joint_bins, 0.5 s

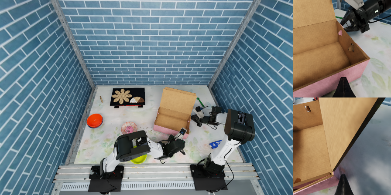R joints -20 107 48 -10 -61 -62, 360 -281 51, 46 76 -47, 83 -55 -8, 0. L joints -76 121 58 34 -34 -15, 208 -170 69, 71 -58 -39, -64 -77 -3, 0. Camera -135 77 889, 64 -2 -77, -1 -100 1

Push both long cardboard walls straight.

129 131 129 127 127 125 0 128 128 127 132 127 128 0
